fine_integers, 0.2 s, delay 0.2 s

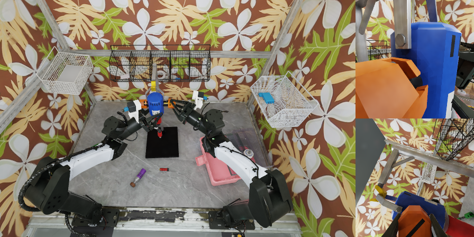R 354 -38 389, 53 82 24, 34 5 -94, 36. L 351 30 352, 50 -82 29, -85 -52 -1, 62. Camera -127 -66 871, 64 1 -77, 2 -100 0
35382,-3798,38862,-13483,2115,-7062,3565,35068,3041,35220,13189,-7519,17881,6192

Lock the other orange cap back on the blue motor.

35194,-3992,38615,-13439,2197,-6971,2384,35055,3060,35221,13184,-7526,17894,4987
